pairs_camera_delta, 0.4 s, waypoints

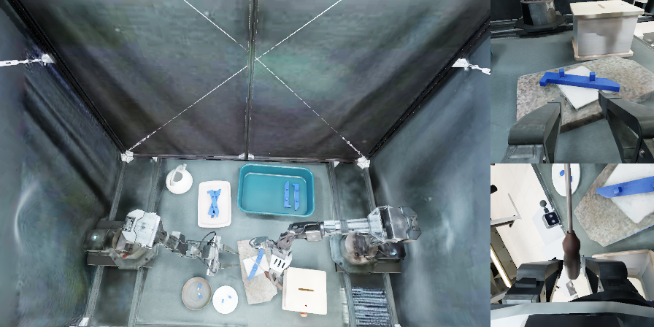R 109 424 1021, -26 89 37, 42 -24 87, 23. L -37 388 1133, 97 23 11, -16 88 -44, 34. Camera 1258, 2 -45 -89

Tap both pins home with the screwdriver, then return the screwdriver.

R: position x=+22 y=+15 z=-2 rotation rx=+0.8 ry=+25.4 rz=+10.5 grip=-23 | L: position x=+0 y=+0 z=+0 rotation rx=+0.0 ry=+0.0 rz=-0.1 grip=+1
